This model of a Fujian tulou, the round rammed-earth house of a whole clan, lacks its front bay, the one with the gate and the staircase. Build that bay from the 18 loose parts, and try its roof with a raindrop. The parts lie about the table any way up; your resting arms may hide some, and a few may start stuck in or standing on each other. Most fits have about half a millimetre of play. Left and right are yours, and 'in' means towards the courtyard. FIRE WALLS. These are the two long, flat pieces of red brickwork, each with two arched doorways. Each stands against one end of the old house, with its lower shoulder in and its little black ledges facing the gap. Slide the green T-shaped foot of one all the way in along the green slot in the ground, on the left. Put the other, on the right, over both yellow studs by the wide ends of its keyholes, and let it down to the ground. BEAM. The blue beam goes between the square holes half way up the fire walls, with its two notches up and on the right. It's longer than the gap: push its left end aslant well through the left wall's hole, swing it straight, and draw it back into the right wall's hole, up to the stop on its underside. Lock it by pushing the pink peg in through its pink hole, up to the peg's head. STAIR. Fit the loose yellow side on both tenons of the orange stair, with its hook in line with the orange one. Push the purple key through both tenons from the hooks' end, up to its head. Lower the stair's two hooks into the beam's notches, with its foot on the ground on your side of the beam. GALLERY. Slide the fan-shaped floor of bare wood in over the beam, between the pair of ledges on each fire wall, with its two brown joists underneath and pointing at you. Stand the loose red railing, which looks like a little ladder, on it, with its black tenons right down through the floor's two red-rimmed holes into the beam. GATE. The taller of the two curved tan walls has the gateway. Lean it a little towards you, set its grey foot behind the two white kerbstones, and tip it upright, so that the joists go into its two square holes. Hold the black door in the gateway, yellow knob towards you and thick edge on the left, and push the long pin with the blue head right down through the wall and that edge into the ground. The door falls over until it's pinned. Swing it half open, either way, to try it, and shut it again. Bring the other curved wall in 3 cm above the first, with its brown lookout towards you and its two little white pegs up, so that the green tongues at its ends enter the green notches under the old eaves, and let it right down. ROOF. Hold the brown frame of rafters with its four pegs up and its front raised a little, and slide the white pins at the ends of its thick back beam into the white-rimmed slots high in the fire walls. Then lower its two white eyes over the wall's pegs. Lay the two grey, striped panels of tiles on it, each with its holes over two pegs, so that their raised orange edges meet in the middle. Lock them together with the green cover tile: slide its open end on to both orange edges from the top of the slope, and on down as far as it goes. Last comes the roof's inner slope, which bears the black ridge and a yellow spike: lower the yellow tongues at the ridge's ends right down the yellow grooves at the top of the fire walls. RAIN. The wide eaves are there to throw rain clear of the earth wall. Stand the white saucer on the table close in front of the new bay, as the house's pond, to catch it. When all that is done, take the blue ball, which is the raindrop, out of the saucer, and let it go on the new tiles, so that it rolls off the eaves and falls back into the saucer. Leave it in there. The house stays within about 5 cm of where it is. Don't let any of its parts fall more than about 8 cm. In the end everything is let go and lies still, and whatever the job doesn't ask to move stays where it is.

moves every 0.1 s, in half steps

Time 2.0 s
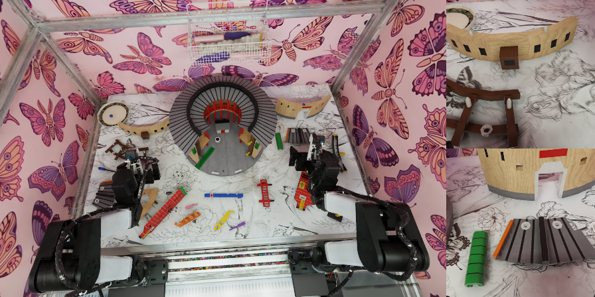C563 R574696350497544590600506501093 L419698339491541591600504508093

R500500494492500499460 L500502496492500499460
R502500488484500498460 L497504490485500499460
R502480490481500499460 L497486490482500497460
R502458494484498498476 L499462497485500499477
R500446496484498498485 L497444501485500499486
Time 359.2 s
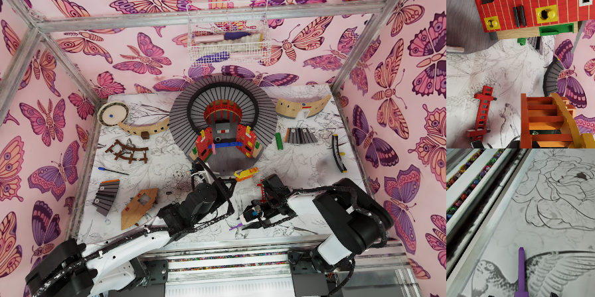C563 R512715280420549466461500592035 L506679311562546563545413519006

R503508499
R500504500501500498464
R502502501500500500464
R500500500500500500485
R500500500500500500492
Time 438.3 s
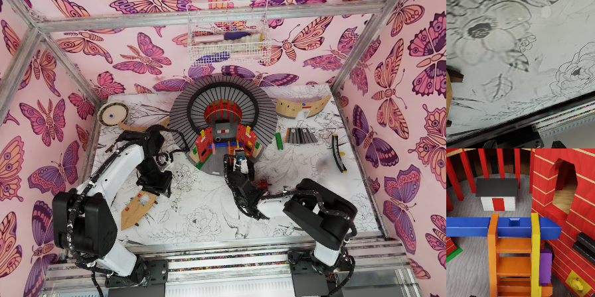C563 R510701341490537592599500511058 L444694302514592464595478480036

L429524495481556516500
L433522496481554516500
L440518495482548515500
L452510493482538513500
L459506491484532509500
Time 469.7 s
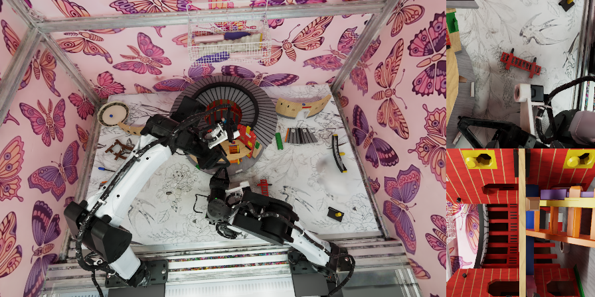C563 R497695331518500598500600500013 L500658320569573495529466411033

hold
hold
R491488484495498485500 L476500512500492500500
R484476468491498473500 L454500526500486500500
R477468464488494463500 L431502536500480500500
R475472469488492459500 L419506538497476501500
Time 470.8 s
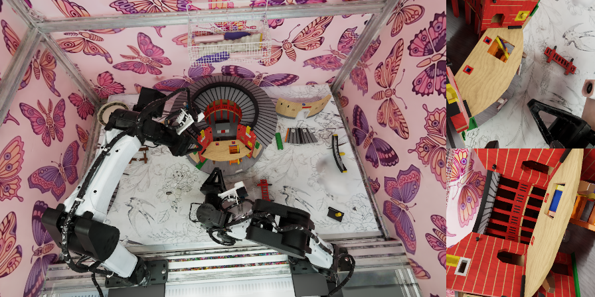C563 R492688325513504599530595492019 L476657334568572513551466421033

R483508504492490469500 L450510520497488501500
R481512506491490467500 L445510522497486501500
R479510509490488464500 L431510530497482501500
R477508511489486462500 L420510536497478501500
R474506512488486459500 L422510537497478501500
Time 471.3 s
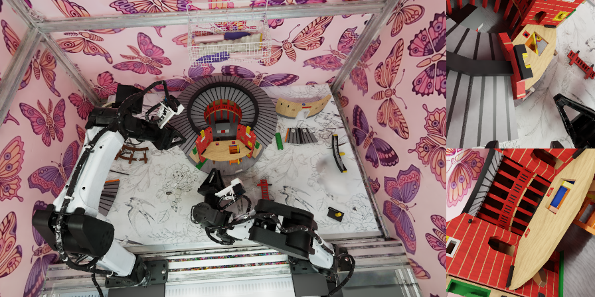C563 R490689325508508599550586489019 L463657341565572523562467429033

R477508511490488464500 L439510531497484501500
R477512511487486461500 L441510533496484500500
R478516513485484456500 L439514537496482500500
R478516513484482451500 L455522528494488500500
R480516514483482449500 L477528515491494501500
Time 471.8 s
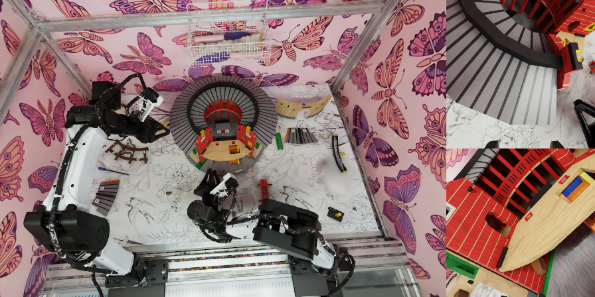C563 R486692325502515599571570489019 L450655346562572532570468437033

R484520513484482447500 L497526507492500499500
R484522513482482446500 L504522506492500499500
R487522512483482449500 L504522506492502499500
R488520510482482451500 L505522504492502499500
R491520507483482453500 L503520503494502500500
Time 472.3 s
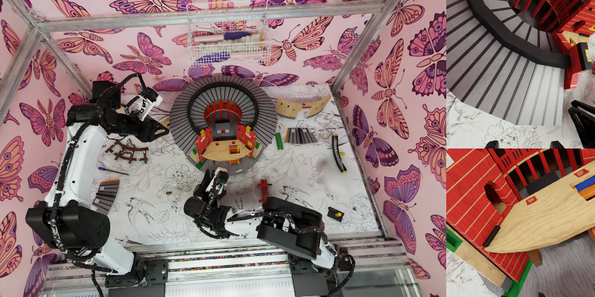C563 R484696326497525597590543492019 L450657348562572531571467438033

R493518508483484455500 L503512497
R495516507482484457500 L503504497
R495516507482484457500 L503502497
R498516506483484460500 L503502497
R500516504483484460500
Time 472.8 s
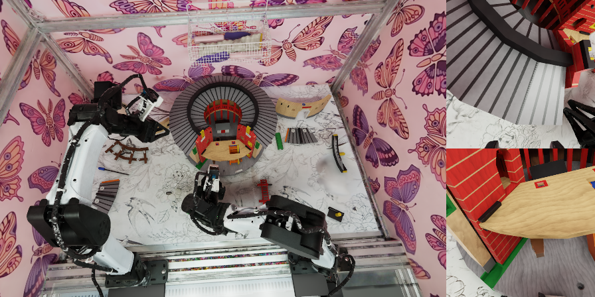C563 R484700326496535593599516498019 L450658347562573530571466438033

R503516503481482459500
R504514501481482459500
R504512500481482459500
R505514498479482458500
R510516497478480457500
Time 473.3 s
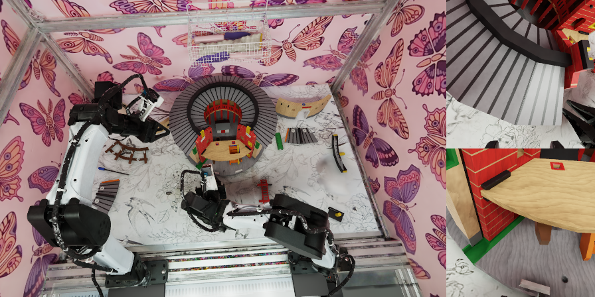C563 R485703325496547588599489510019 L450658347562573530570466438033

R514516497476480455500
R517516494474478454500
R518514492474478454500
R521514489474478456500
R524512488474478456500
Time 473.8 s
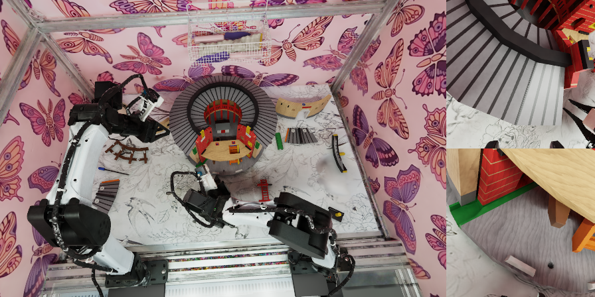C563 R489707322500560580590464527019 L450658347562573530570466437033

R527510485471478457500
R528508483471478457500
R530506482469478458500
R534504478469476458500
R538504478469476458500
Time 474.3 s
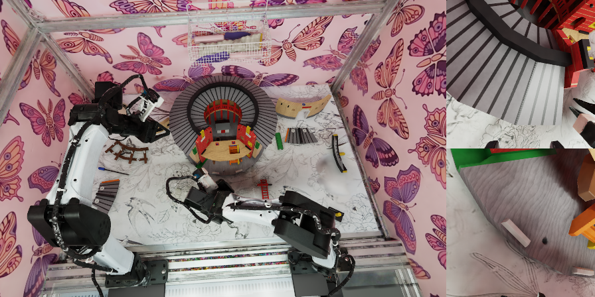C563 R494709318507572569572449546019 L450658347562573530570466438033

R541502475466476460500
R540498472466476460500
R541496471463478461500
R544494467463478461500
R549492465461478462500
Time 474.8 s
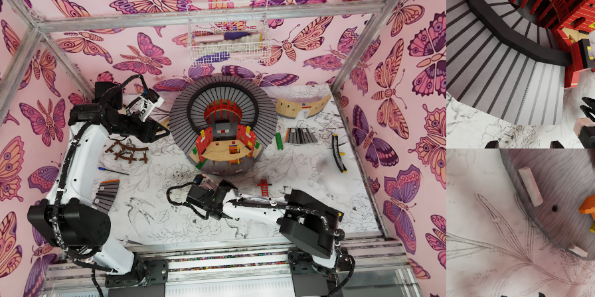C563 R501709313516582556550445567019 L450658347562573530570466438033

R555488463461476462500
R555486461459476461500
R554480458458478463500
R555478456456478464500
R558474453456478464500
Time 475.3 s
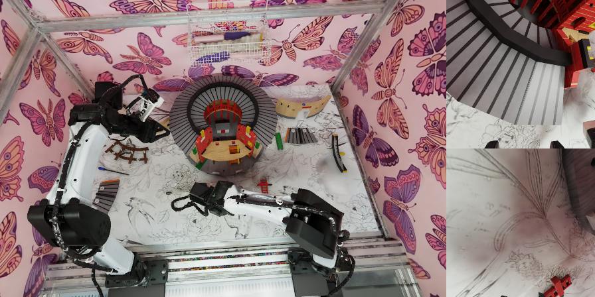C563 R509707307527588540527454584019 L450658347562573530570466438033

R563472451454478463500
R563468451451478465500
R564464449451480467500
R562462453451480467500
R562458455450482468500
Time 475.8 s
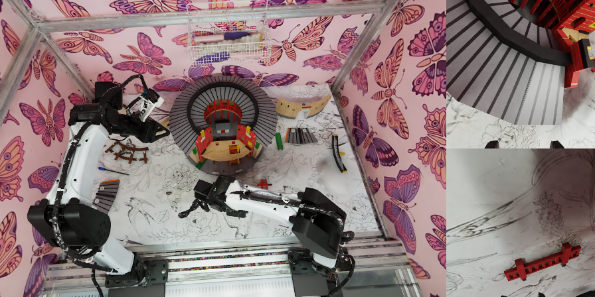C563 R518702300538590522507473596019 L450658347562573530570466438033

R555462467453482472500
R549466478455482472500
R538482508459484478500
R528496534463486480500
R525520554471492481500
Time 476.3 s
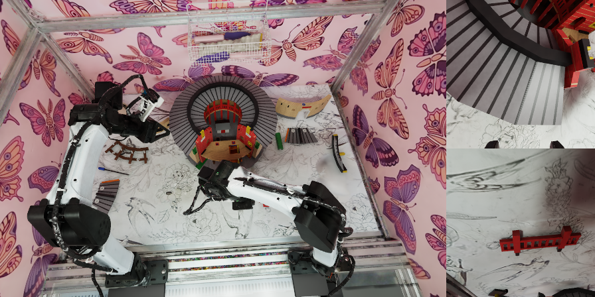C563 R522697303543590510497491600019 L450658347562573530570466438033

R523532553477496483500
R522532543482498485500
R516524536488498487500
R514522531492500488500
R515522527492500488500
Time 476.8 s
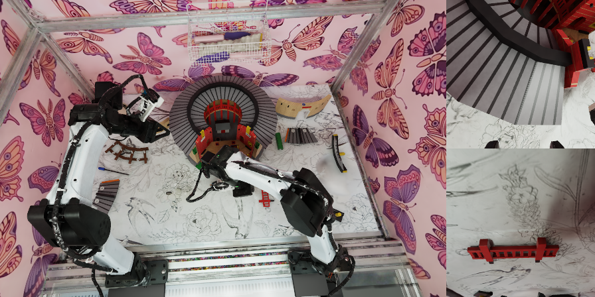C563 R523701312546589505496497600019 L450658347562573530570466438033

R518522522492502488500
R516520519493502489500
R515518516493502489500
R515518516493502489500
R515518516493502491500
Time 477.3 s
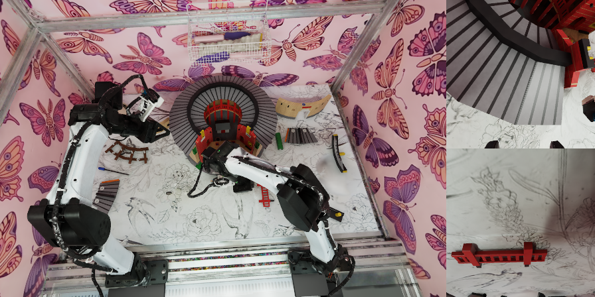C563 R523703316546589504496497600019 L450658347562573530570466438033

R516520515493502489500
R514516509493502489500
R513514505493502491500
R513512500493502491500
R515512499493502491500
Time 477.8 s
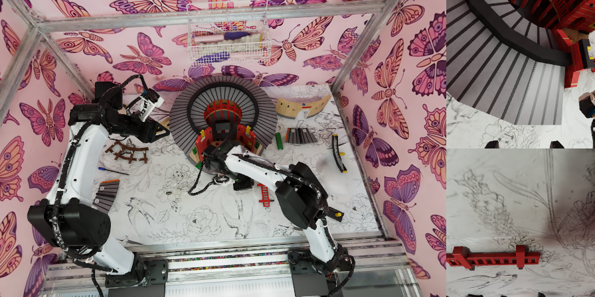C563 R524704318546588504496497600019 L450658347562573530570466438033

R514512497493502491500
R514512497493502491500
R514510497495502492500
R512504496495502492500
R508498496498500495500
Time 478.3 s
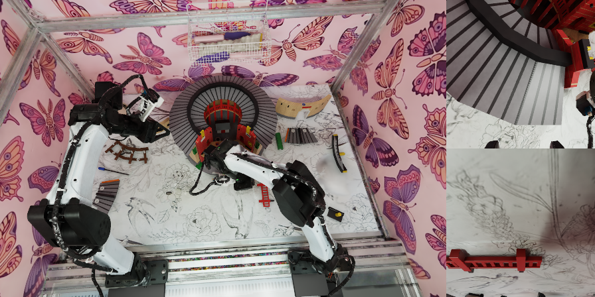C563 R525706318549587502497500600019 L450658347562573530570466438033

R506496496
R503498497
R503498497
hold
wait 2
R500502500499500504500
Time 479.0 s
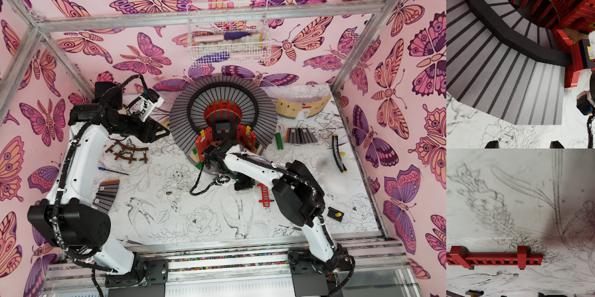C563 R525706318550587502497500600019 L450658347562573530570466438033

R499504502499500508500
R499504502500500511500
R496502505501500515500
R492496505504500518500
R488492508505498521500
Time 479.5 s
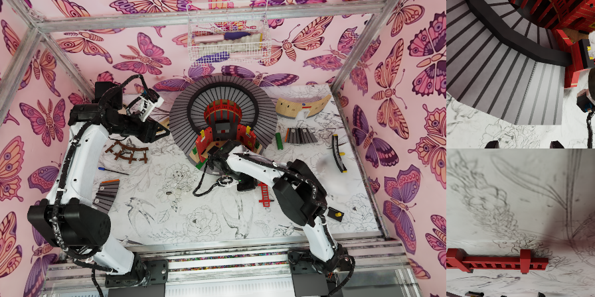C563 R528707317550587500496501600019 L450658347562573530570466438033

R489492507504498523500
R487494506502500522500
R487496506502500522500
R485496507502500522500
R487496506502498522500
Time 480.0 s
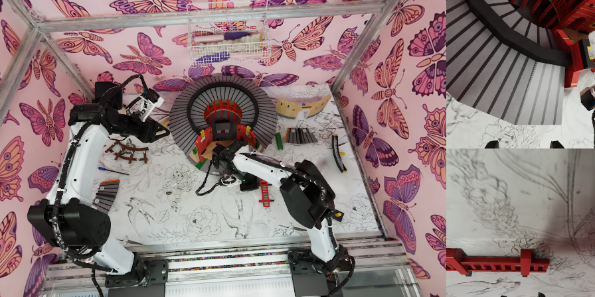C563 R529708317545589500496501600019 L450658347562573530570466438033

R486494508502498522500
R486494508504498523500
R485494507504500523500
R485494507504500523500
R484494509504500523500
